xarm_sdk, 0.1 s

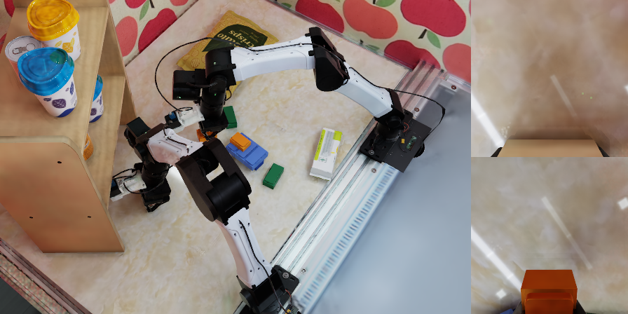R 376 30 70, 8 12 -99, 82 -58 0, 31. L 397 257 17, 14 27 -95, 86 -51 -2, 63. Camera -135 607 1170, 31 -43 -85, -80 -59 1
right.set_servo_cartesian([375.8, 29.7, 70.2, 180.0, -8.4, 54.6])
right.set_gripper_position(280)
left.set_servo_cartesian([397.3, 256.7, 17.0, -179.0, -17.8, 59.3])
left.set_gripper_position(574)

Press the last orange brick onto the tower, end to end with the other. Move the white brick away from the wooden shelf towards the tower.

right.set_servo_cartesian([367.1, 24.8, 106.2, 180.1, -7.4, 53.3])
right.set_gripper_position(167)
left.set_servo_cartesian([398.3, 255.9, 18.9, -179.0, -17.8, 59.3])
left.set_gripper_position(467)
